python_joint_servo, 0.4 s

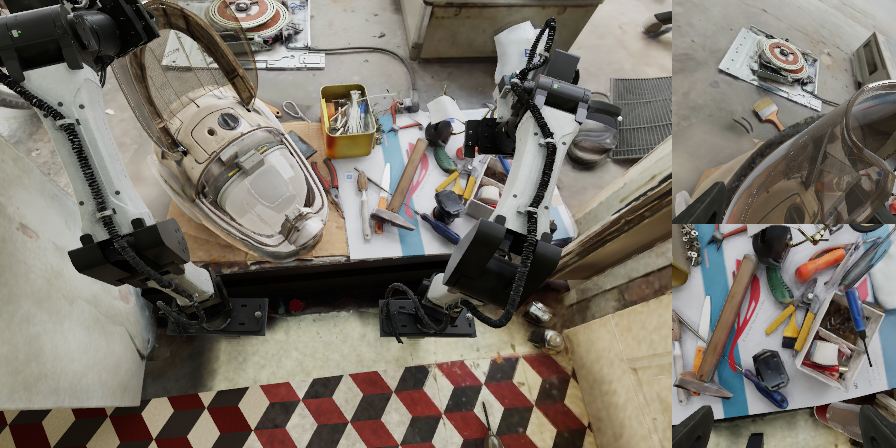R joints -24 78 85 -73 -9 -19, 280 -328 249, 42 -3 -91, -5 -100 1, 93. L joints 22 84 118 -68 21 -14, 350 307 442, 85 -4 -53, 20 -90 39, 76. Camera -196 -11 842, 46 -2 -89, 1 -100 2
right.servo_j([-0.426, 1.356, 1.478, -1.281, -0.149, -0.339])
right.gripper.move(0.093)
left.servo_j([0.391, 1.467, 2.058, -1.190, 0.370, -0.242])
left.gripper.move(0.076)

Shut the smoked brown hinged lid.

right.gripper.move(0.094)
left.servo_j([0.201, 1.321, 1.990, -1.151, 0.190, -0.223])
left.gripper.move(0.065)
